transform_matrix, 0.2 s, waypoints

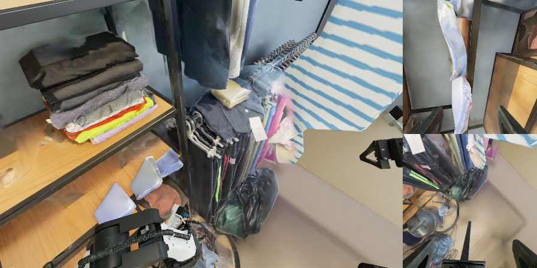R 269 -438 314, 46 3 -89, 3 -100 -2, 94. L 219 235 24, 77 58 -25, -12 -26 -96, 64. Camera -4 51 727, 66 -1 -75, -2 -100 0
right matrix: 0.886 0.026 0.463 0.269 0.016 -1.000 0.025 -0.438 0.464 -0.015 -0.886 0.314; gripper: 0.094
left matrix: 0.626 -0.121 0.770 0.219 -0.769 -0.257 0.585 0.235 0.127 -0.959 -0.254 0.024; gripper: 0.064

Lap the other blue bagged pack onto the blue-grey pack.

right matrix: 0.886 0.026 0.464 0.269 0.016 -1.000 0.026 -0.438 0.464 -0.016 -0.886 0.315
left matrix: 0.688 -0.154 0.709 0.195 -0.725 -0.193 0.662 0.264 0.035 -0.969 -0.244 0.027
